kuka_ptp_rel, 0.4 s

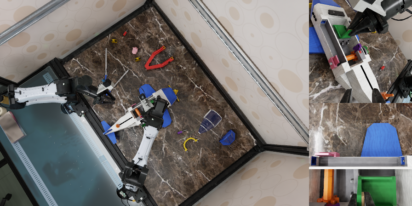R joints 35 111 87 -46 -23 -48, 325 -2 127, 2 51 -86, 100 -8 -2, 9. L joints -25 37 28 -22 30 -24, 194 125 204, 47 -76 -45, -50 -65 57, 24. Camera 262 -157 1346, 9 12 -99, 81 -59 0

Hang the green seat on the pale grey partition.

R: PTP_REL {A1 0.00, A2 0.00, A3 0.00, A4 -0.33, A5 -0.04, A6 0.00}
R: GRIP(22.9)
L: GRIP(23.4)
